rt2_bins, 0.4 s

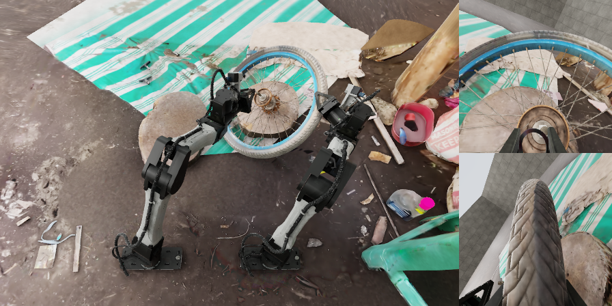R 517 -388 257, 92 40 -6, 21 -60 -78, 42. L 557 -136 238, 80 -59 -11, -52 -77 38, 24. Camera -146 -44 981, 50 -2 -86, 0 -100 2

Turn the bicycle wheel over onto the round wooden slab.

0 128 128 128 128 128 128 255 132 121 123 128 127 126 218
